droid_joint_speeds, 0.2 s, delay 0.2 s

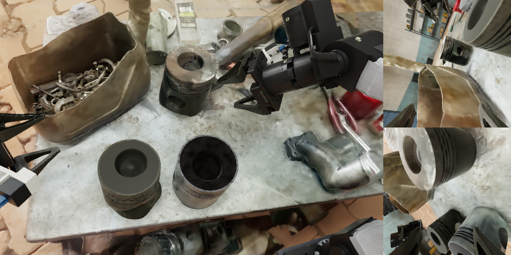R joints 11 88 69 -41 -30 59, 348 -164 180, 33 56 -76, -52 -56 -64, 64. L joints 7 94 31 37 75 94, 330 194 156, 36 -93 -12, -38 -3 -93, 79. Camera 62 63 634, 43 -24 -87, -26 -96 14

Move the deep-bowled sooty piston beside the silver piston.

[0.20, 0.77, 1.14, -0.74, 0.50, 0.35, 0.32, 0.00, 0.00, 0.00, 0.00, 0.00, 0.00, 0.14]
